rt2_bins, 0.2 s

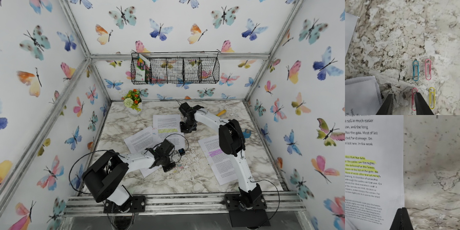R 407 -26 40, 7 17 -98, 8 -98 -16, 2. L 199 60 28, 16 -44 -88, -94 -35 1, 29. Camera -122 73 873, 63 -2 -77, -2 -100 0

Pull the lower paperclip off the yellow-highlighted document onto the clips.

0 128 127 128 128 129 128 251 165 146 135 127 126 106 174
